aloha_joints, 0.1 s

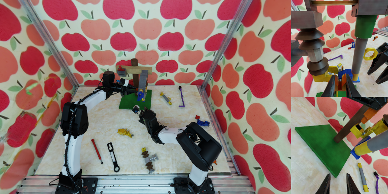R joints 42 103 45 39 24 -32, 399 -45 124, 92 26 -30, 39 -69 61, 28. L joints -15 133 109 3 79 42, 484 10 228, -8 -99 -7, -93 10 -36, 19. Camera -59 -56 798, 65 0 -76, 0 -100 0
[-0.262, 2.329, 1.898, 0.047, 1.379, 0.729, 0.20, 0.725, 1.795, 0.779, 0.680, 0.414, -0.551, 0.29]

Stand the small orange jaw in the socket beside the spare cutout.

[-0.267, 2.350, 1.909, 0.034, 1.368, 0.736, 0.00, 0.725, 1.795, 0.779, 0.680, 0.414, -0.551, 0.29]
